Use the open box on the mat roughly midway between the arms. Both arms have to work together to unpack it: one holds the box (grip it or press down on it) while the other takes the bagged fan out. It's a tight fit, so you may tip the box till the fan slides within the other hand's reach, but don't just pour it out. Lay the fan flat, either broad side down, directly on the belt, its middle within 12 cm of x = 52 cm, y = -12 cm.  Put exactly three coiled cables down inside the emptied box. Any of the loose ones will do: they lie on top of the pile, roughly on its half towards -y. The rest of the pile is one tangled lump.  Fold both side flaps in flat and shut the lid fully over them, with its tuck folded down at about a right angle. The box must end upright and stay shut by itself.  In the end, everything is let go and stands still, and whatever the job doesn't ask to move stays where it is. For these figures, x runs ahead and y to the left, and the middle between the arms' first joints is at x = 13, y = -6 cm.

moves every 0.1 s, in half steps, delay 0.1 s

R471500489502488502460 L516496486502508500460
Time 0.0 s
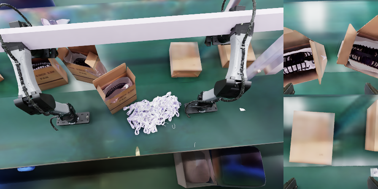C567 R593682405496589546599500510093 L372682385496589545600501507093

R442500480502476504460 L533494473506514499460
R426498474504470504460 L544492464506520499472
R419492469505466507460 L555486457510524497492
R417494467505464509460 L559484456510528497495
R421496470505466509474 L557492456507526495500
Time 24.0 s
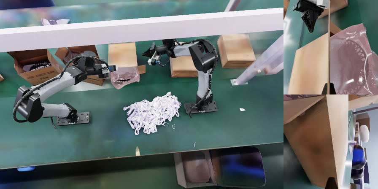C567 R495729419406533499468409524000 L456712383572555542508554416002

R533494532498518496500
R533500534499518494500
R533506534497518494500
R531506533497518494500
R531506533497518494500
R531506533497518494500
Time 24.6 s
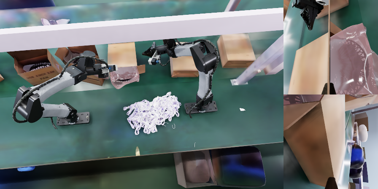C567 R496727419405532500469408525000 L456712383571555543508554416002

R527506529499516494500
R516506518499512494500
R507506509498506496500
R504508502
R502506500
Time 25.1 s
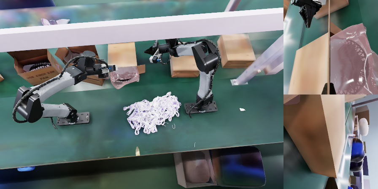C567 R499727423406534507469409527000 L456712383571555543508554416002

R502504500
hold
hold
hold
hold
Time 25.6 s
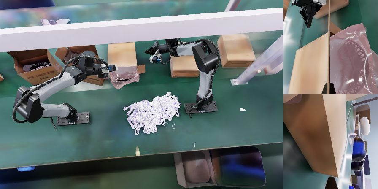C567 R500728423407535507468409528000 L456712383571555543508554416002

hold
R507496471502506500540
R514492443504514500540
R518484421508522503540
R505468450512518505540
R500462460515520508540
R506466460515526508528
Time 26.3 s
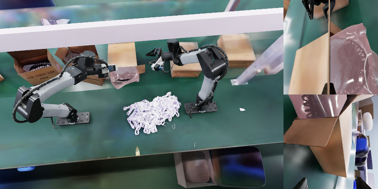C567 R504728410408537515469410531081 L456712383571555543508554416002

R517476437514530505511
R507472456511522507500
R498468464513526509500
R492474461513530509500
R493482435513534507500
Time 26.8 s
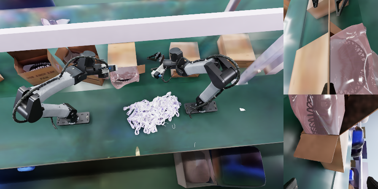C567 R506727396411536527473409531092 L456712383571555543508554416002

R494476461511528509500
R476478483513532511500
R459486490513536513500
R441498470513536513500
R459498484509530513500
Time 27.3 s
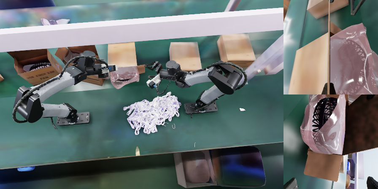C567 R499728382414534538476407529092 L456712383571555543508554416002

R460490500510536517500
R449484503512536519500
R429488485512534521500
R441474492512528521500
R441468502511530525500
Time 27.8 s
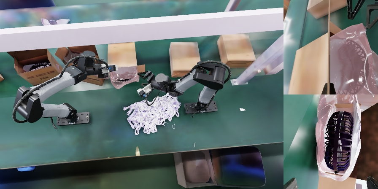C567 R489735375419533549479406528092 L456712383571555543508554416002

R436472501511532525500
R424484494510530523500
R427496506508524521500
R441498530506520519500
R458494536504516517500
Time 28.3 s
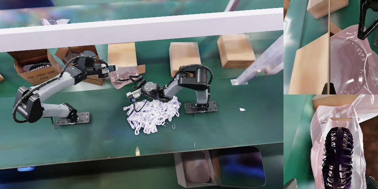C567 R476737373424525560488404525092 L456712383571555543508554416002

R464492536503512514500
R466488533503508514500
R465490530503506514500
R471492523503504512500
R474494515501500510500
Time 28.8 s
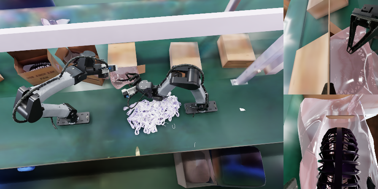C567 R471738380427524564491404525092 L456712383571555543508554416002

R475490511501500510500
R472490513503500510500
R472494513501500508500
R474498513501500508500
R474498513501500508500
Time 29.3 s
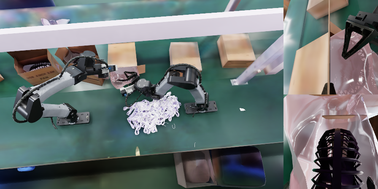C567 R468738382427522564493403525092 L456712383572555543508554416002

R479500510501500506500
R483500504
R488496503
R488496501
R488496501
R488496501
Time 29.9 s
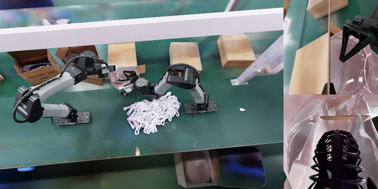C567 R467738383427522564494403525092 L456712383572555543508554416002

R490496501
R494496501
R496492500
R498492500
R498494500
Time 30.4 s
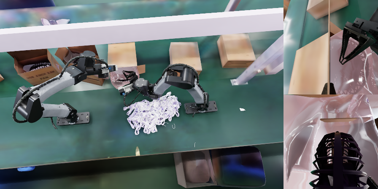C567 R466738383426520564495403525092 L456712383572555543508554416002

R498496500
hold
hold
hold
hold
R500502500500498498460
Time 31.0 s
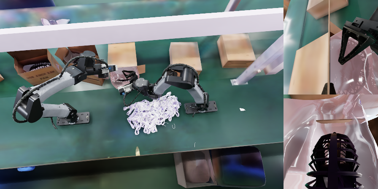C567 R466738384426520565496403525092 L456712383572555543508554416002

R500502500500498498460
R502504500500500498460
R504506500500500498460
R504506500500500498460
R504506500500500498460
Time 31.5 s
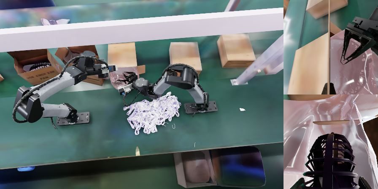C567 R465737383426519564497403525070 L456713383572556542508554416002

R504506500
R504506500
R506482483490500497490 L500482500496500498498
R506456462482500496490 L500466498492500497498
R510436445474500495490 L500454496488500499498
R509424433470500495490 L499448492484500498498
R506438438474500497490 L495462491484498500498
R504442438474500497490 L491472491482496502498
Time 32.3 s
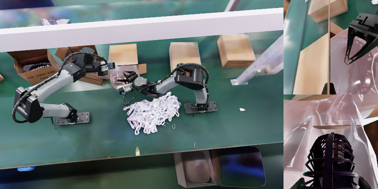C567 R467727377427527563494406535070 L457705382574555539507551414002

R501438436472500497490 L491474493482496502498
R502434438474498499490 L488476499484494502498
R503424434474498501490 L488474503484494502498
R503418432474498501490 L490478503484494502498
R503420432474498501490 L490482501481494504498
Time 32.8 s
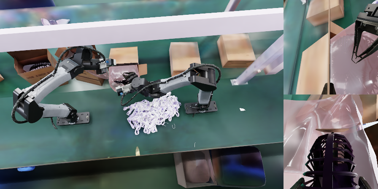C567 R467718369429537560492412546070 L457699380575557534506544411002

R505414430472498501490 L492482503481492504498
R507408432472498503490 L492484503479494504498
R509410433472496503490 L492492501479494506498
R509406429472496503490 L492496499477494506498
R510402427470494503490 L492500497477496508498
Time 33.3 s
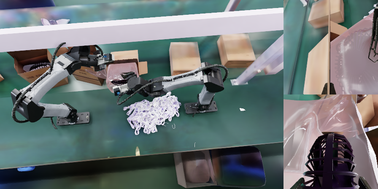C567 R467705360431546556492418556070 L457691380576557532508540409002

R510400427469494505490 L490504499475494507498
R512406425475492505490 L490512501477494508498
R512418423479492508490 L490520499479494508498
R514428427483492508490 L490526501483494510498
R512442443485494508490 L489528505485494510498
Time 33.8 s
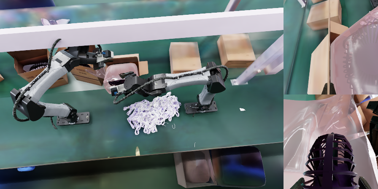C567 R468693351432552552491423564070 L457688378577557528508534406002

R511446451487494509490 L489526509487494511498
R509450455489494509490 L489524509489494511498
R509450457491494509490 L489524511491494511498
R507452456491494509490 L487524509493494511498
R506454458491494509490 L487524507495494510498
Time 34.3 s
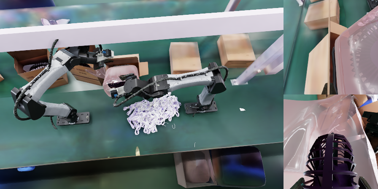C567 R469689347432553551490424565070 L458688378577559526508531405002

R506454460491496509490 L487524505495494510498
R504456462491496509490 L487524505495494510498
R504458466493498509490 L489522505495494508498
R502460480495500510490 L494518499495498506498
R501456494497504512490 L501510488494502501498
